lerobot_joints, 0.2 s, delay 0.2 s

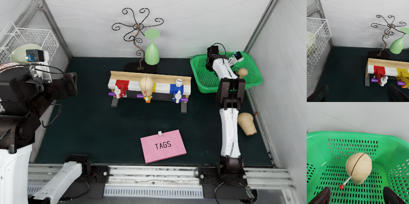R joints 0 156 139 -50 63 63, 572 -460 94, 18 -90 -41, -98 -20 1, 77. L joints -3 45 80 -56 -3 -4, 224 309 422, 93 1 -36, 3 -100 5, 85. Camera -153 -1 861, 54 1 -84, 2 -100 0
{"right_j1.pos": -0.4, "right_j2.pos": 155.9, "right_j3.pos": 139.4, "right_j4.pos": -49.6, "right_j5.pos": 63.3, "right_j6.pos": 63.3, "right_grip.pos": 83, "left_j1.pos": -3.2, "left_j2.pos": 44.8, "left_j3.pos": 80.4, "left_j4.pos": -56.2, "left_j5.pos": -3.4, "left_j6.pos": -3.8, "left_grip.pos": 92}

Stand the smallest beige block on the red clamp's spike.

{"right_j1.pos": -0.4, "right_j2.pos": 155.9, "right_j3.pos": 140.1, "right_j4.pos": -49.9, "right_j5.pos": 63.3, "right_j6.pos": 63.3, "right_grip.pos": 83, "left_j1.pos": -3.2, "left_j2.pos": 44.8, "left_j3.pos": 80.4, "left_j4.pos": -56.2, "left_j5.pos": -3.4, "left_j6.pos": -3.8, "left_grip.pos": 93}
